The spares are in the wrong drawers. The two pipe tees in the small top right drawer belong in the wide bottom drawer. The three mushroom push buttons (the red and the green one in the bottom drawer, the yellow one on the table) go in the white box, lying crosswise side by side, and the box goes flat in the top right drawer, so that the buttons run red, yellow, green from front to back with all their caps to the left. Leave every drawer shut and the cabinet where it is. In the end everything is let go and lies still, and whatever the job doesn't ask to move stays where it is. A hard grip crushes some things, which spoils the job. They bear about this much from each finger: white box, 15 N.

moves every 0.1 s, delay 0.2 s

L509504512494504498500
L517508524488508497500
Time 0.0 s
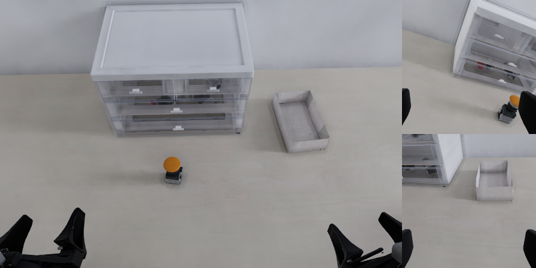C556 R568634295476534591597510522098 L437625295507520598595470500099

L516504522490507497500
L519500525495506498492
L522503528496506499492
L527506533496507500500
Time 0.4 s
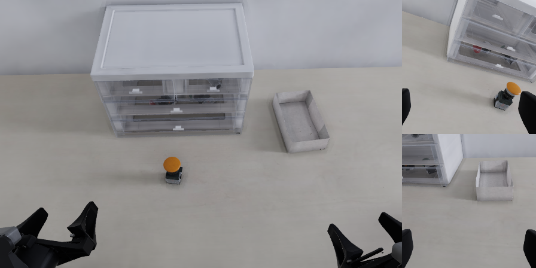C556 R568634295476534591597510522098 L441630300514533593595468497097

L529507533498505503494
L529509532500504505494
L528512531501503507500
L518507522502501505500
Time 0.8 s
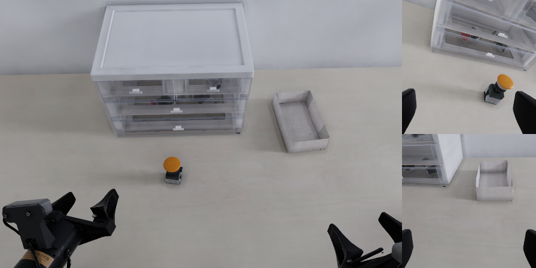C556 R568634295476534591597510522098 L450634309522540589595469491087

L521508519504502506493
L525514517503502508493
L530518520504503511500
L521511515504501508500
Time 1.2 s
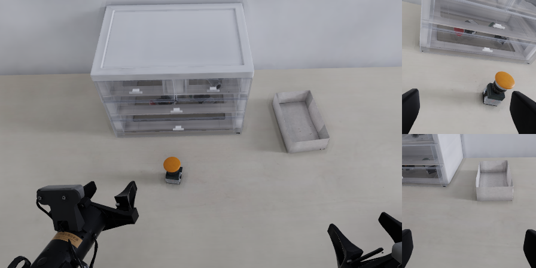C556 R568634295476534591597510522098 L456638314522542588596476488082

L522512513505501508492
L526517512505502509492
L529520512505502511500
L522514510504501508500
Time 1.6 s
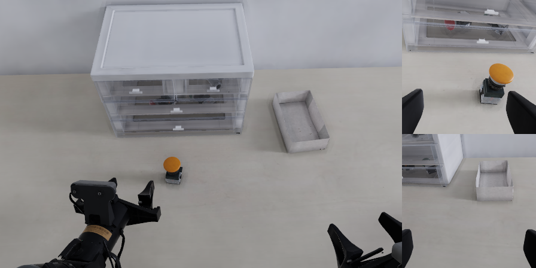C556 R568634295476534591597510522098 L464645319520544588598486484075

L519511509503500506491
L517510507502499504491
L517510506501499503495
L515508506
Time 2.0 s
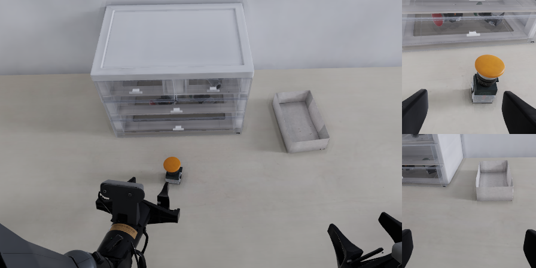C556 R568634295476534591597510522098 L471651322518544588598497482067

L512506505
L510505504501500502500
L508504504
L508504504
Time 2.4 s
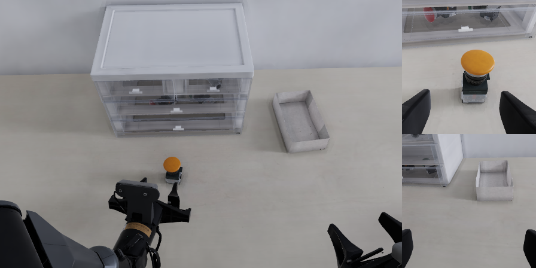C556 R568634295476534591597510522098 L477655323517545588598499482063

L508504504
L508504503501499501500
L506502503
L503500502
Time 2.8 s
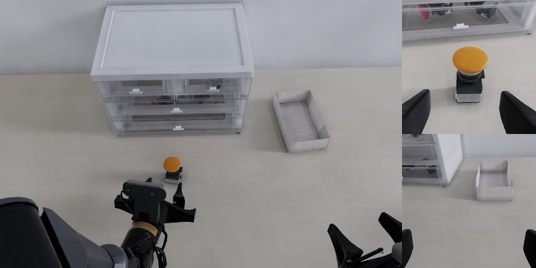C556 R568634295476534591597510522098 L479657324516545588598500481062

L502500502
L501500502
L502499502
L501499502
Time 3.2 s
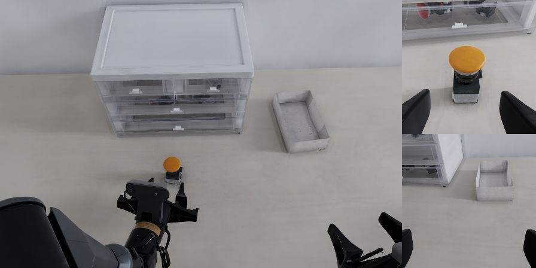C556 R568634295476534591597510522098 L480658324516545588598501482062

L501499501
hold
hold
hold
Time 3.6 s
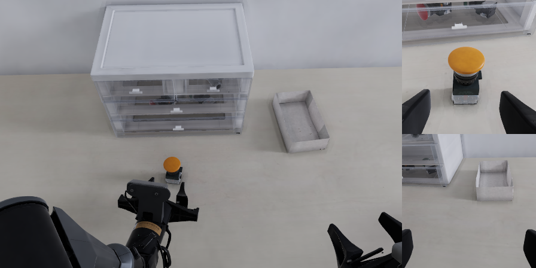C556 R568634295476534591597510522098 L480657325515545588598501482062

hold
L502511509
L503520516501499500500
L504524520501498500500
L504520518
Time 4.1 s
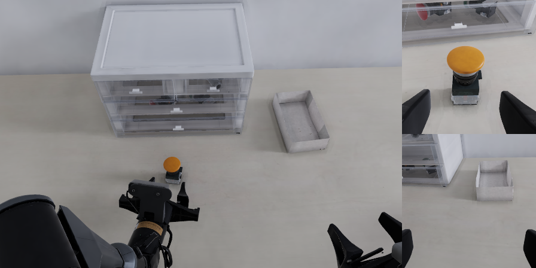C556 R568634295476534591597510522098 L480659326515544588598502482062

L503514516
L502510514
L502508513
L502507511
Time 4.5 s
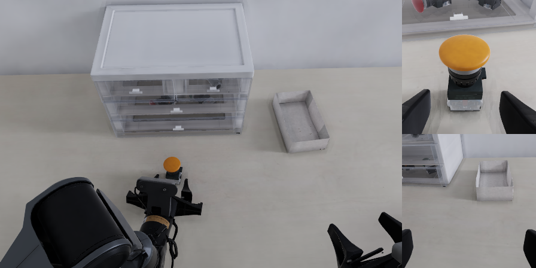C556 R568634295476534591597510522098 L481666331513544589599503484062

L502505510
L501505509
L501505508
L501505508
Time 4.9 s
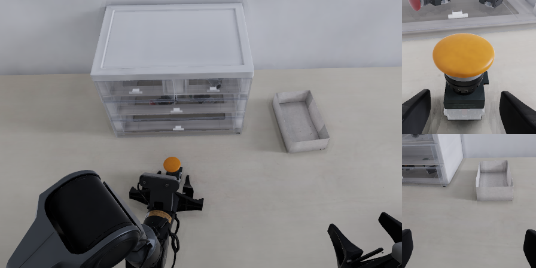C556 R568634295476534591597510522098 L482669335513544589599503484062

L500503506
L500501504
L500501502
L500500502499499499494
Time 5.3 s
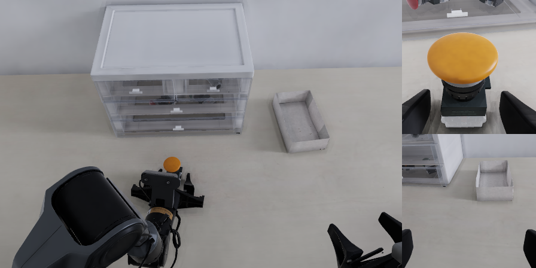C556 R568634295476534591597510522098 L482670336513544589599503484062

L500500501499499499494
L499500501499499499488
L499501500499500499488
L499501500499500499488
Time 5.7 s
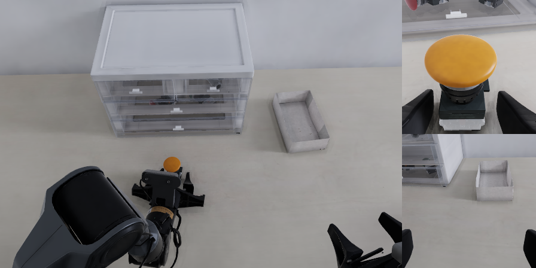C556 R568634295476534591597510522098 L483670337513543589599503484057

L499501500499500500488
L500500499500500500488
L500500499500500500488
L500499500500500500488
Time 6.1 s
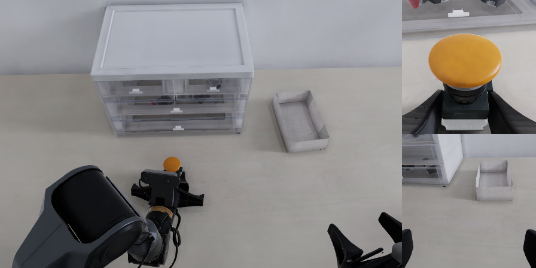C556 R568634295476534591597510522098 L482670337513544589599502485037

L500499500500500500494
L500499500500500500494
L500500500500500500494
L500500500500500500504
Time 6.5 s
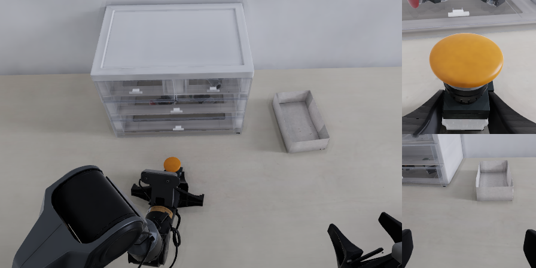C556 R568634295476534591597510522098 L482670337513544589599502485036

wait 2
R497501502494499499500 L497485499
R493503505489497498500 L494470499500499500500
R491502506486496497500 L492462499
R489498508486496497500 L478468499501496501500
R489497509486496497500 L465478498501493501500
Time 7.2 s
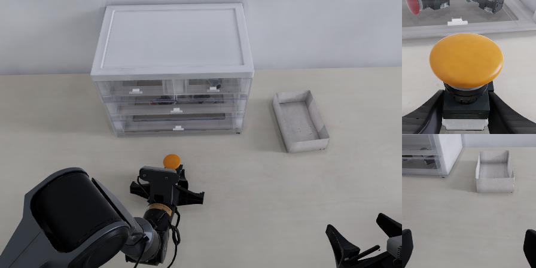C556 R567636295476543587597510522098 L482665337514544588599501484036

R489498509486496497500 L459484498501492501500
R487501511485496496495 L457487498501490500500
R484503512484495496495 L456487498502490500500
R482503513484494495500 L457488498502490499500
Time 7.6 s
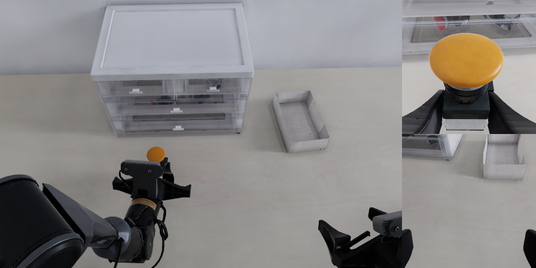C556 R564636297475557578596510524097 L473657336508544590600501490036

R478504516485495494495 L455487498503489499500
R474506519485495493500 L455486499504489498500
R474507520486496493500 L457485499505489498500
R472507523488497492495 L458486499505489498500
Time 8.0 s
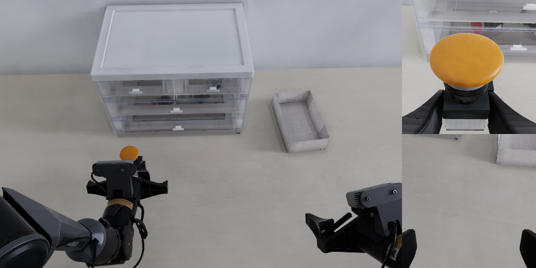C556 R557637301473572565595509529091 L459654335498544590600501502036

R469508525489497492495 L460486498505489499500
R467508527490498492500 L460486498505489499500
R476506520493499493500 L471488499505492499500
R476508520495500493495 L471488499505491499500
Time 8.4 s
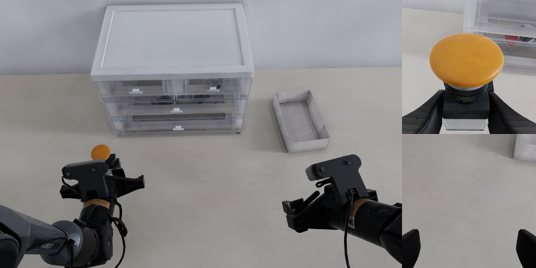C556 R548640308478582552595506531085 L445651334487541590599499515036

R473508522497501493495 L468487499505490499500
R468509527498501493500 L462486499506489499500
R475506522499501495500 L469489499505491499500
R476506522500502495494 L470489499506491499500
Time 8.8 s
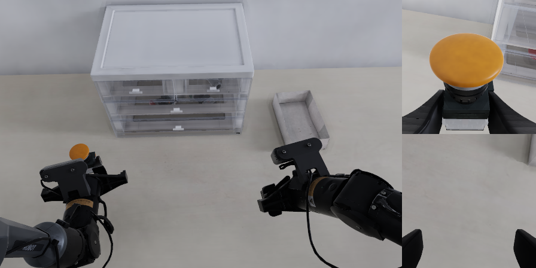C556 R539642315484587547595501532080 L435648333478539590597496525036

R473507523501503495494 L468488498506490499500
R469509527502504495500 L463486498507488499500
R476507521502503496500 L470488498506490500500
R476507522503503496495 L483491499504495501500
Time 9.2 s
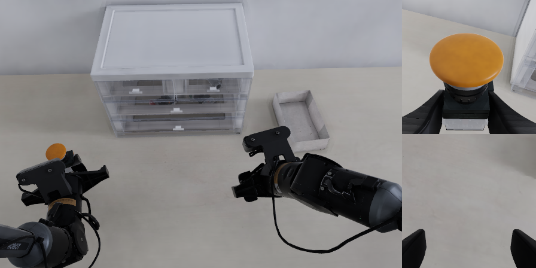C556 R531644321488587547595497530075 L426646332470536588594494534036

R474507524504504497495 L493494500503498501500
R469508528505505497500 L497496500
R476506522504504497500 L499496500
R475506522505505498494 L499496500
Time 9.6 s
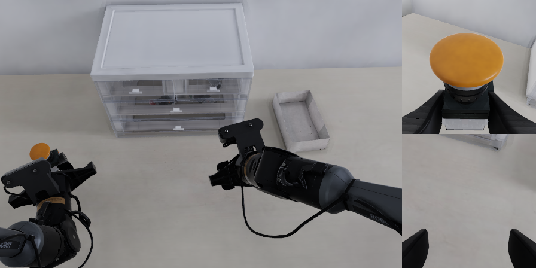C556 R521647328492586550596493527070 L419644332463533587591492542036

R473507524507505499494 L499497500
R470508527508507499500 L499497500
R476506522507505499500
R476505522507505500495
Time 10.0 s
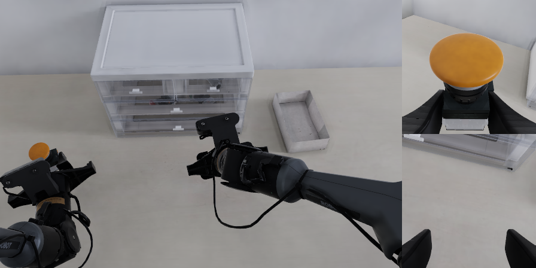C556 R511650336495583555597491522065 L419643332463532587591492542036

R474506524508506501495
R470506527510507502500
R477505523509506501500
R480504520508505501495
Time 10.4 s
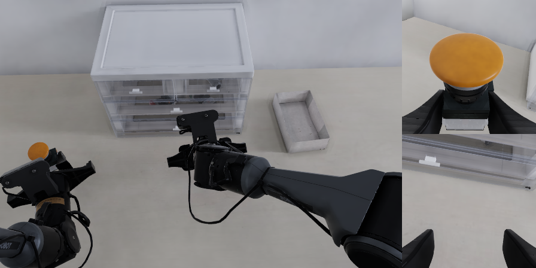C556 R500653344497578562599492515060 L419643332462531587590492542036

R483503517507505502494
R484502516507505502500
R487502514506504502500
R490501512506503501500
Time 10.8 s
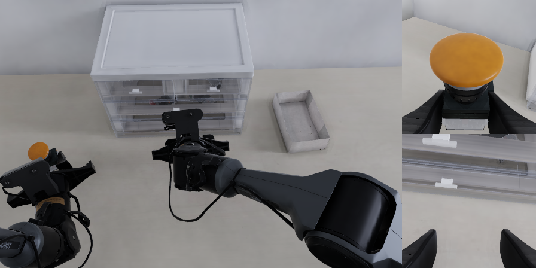C556 R492655350498573568599494509055 L419643332462531587591492542036

R492501510505503500500
R494500508504502500500
R494500508504502500500
R494500508504502500500
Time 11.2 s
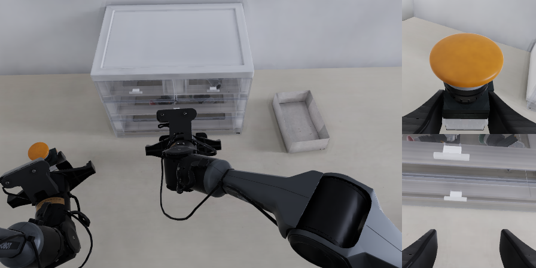C556 R488656353498570572600496506055 L419643332462531587591492542036

R494500508504502500500
R497499506503502499500
R499499504
R500498503
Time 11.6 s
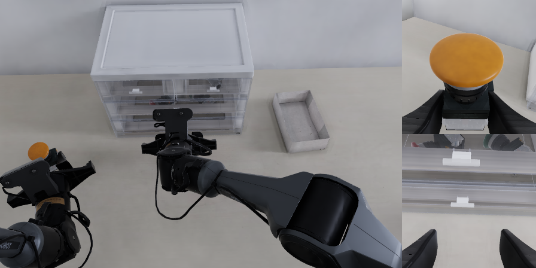C556 R486657355498568574600498504055 L419643332462531587591492542036

R501498502
R501499502
R501499501
hold
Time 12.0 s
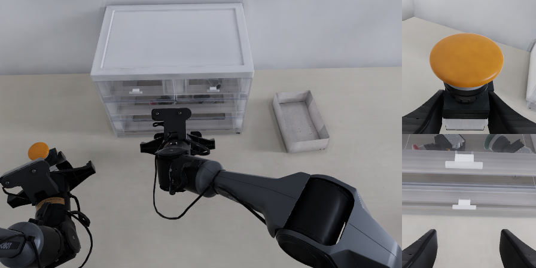C556 R486657355499567574600498504055 L419643332462531587591492542036

hold
hold
hold
hold
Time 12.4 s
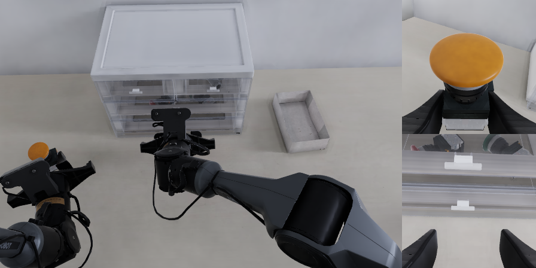C556 R486657356500567575600496503055 L419643332462531587591492542036

hold
R498507510
R496513517
R495516520
R499516520
R500511515
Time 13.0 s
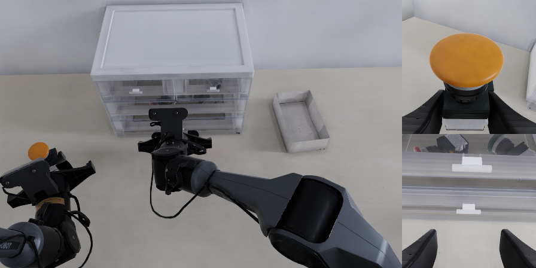C556 R484659358500566575600497503055 L419643332462531587591492542036

R500509512
R499508510
R499507509
R499507509
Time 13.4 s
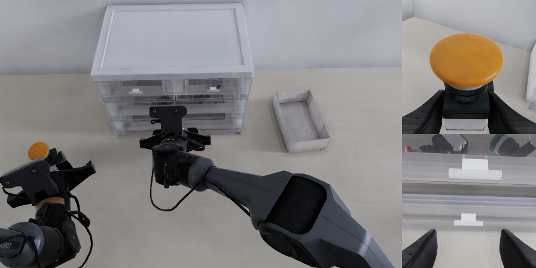C556 R484663363501566575600495503055 L419643332462531587591492542036

R499507509
R499507509
R500507509
R500505507
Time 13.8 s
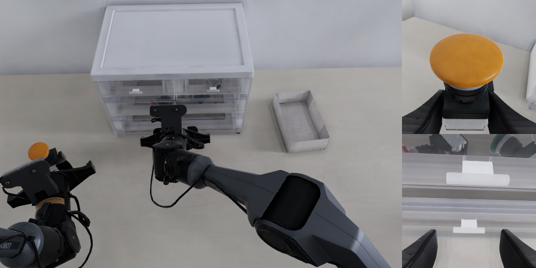C556 R484665365502566575600495502055 L419643332462531587591492542036

R500503504
R499502503
R499501502499499501494
R499501502499499501494
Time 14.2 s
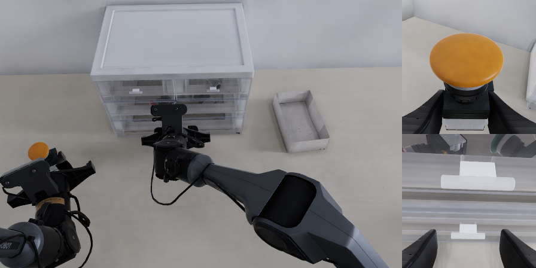C556 R484666366502566575600495502055 L419643332462531587591492542036

R500501502499499501488
R500501502499499501488
R500501501500500501488
R500500500500500501488
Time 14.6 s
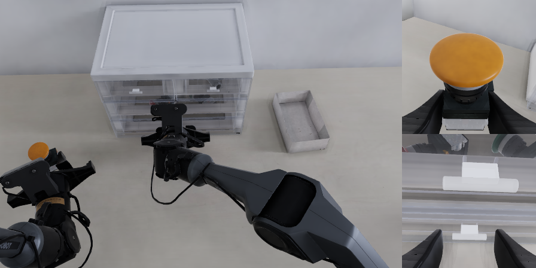C556 R484666367501566575600495503045 L419643332462531587591492542036

R500500500500500501488
R500500500500500500488
R500500500500500500488
R500500500500500500494
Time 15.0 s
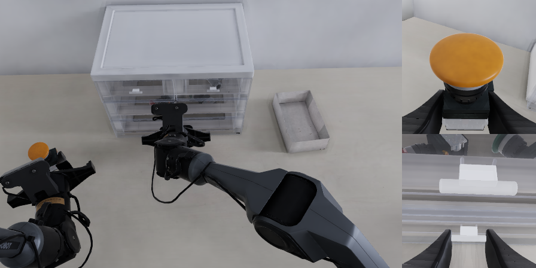C556 R484666367501567575600495503029 L419643332462531587591492542036

R500500500500500500494
R500500500500500500494
R500500500500500500504
hold
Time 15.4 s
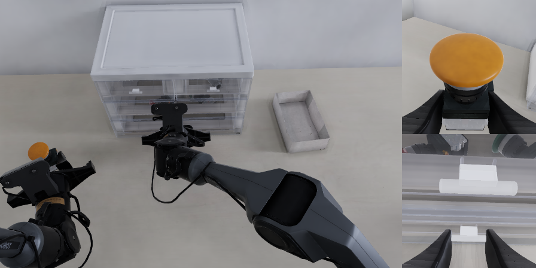C556 R484666367501567575600495503028 L419643332462531587591492542036

hold
R500500490
R500500480499500500500
R500501466498500500500
R501501457497500500500
R500501464
R499500463498500500500
